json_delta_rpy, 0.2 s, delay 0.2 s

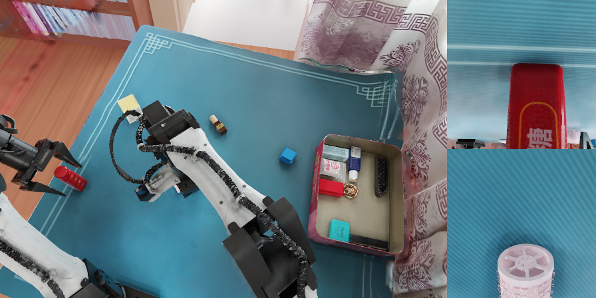R 290 166 19, 0 0 -100, 64 77 0, 55. L 198 420 59, -1 -63 -78, 100 1 -3, 67. Camera 94 18 699, 40 13 -91, 30 -95 0

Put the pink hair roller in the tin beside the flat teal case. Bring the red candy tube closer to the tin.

{"left": {"position": {"x": 0.2, "y": 0.1, "z": 0.4}}}
